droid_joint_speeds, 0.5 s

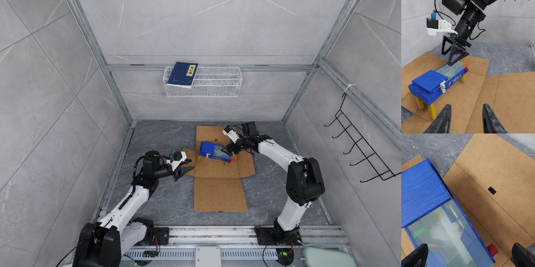R joints 18 105 78 -25 -24 -23, 429 -96 129, 41 55 -73, 76 -65 -6, 92. L joints -14 62 31 10 54 20, 260 105 211, 35 -91 -20, -93 -35 -4, 35. Camera -114 64 889, 64 -1 -77, 0 -100 1

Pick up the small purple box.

[0.01, -0.11, -0.17, 0.16, 0.37, 0.32, 0.02, 0.15, -0.20, -0.07, 0.04, 0.40, -0.14, 0.63]
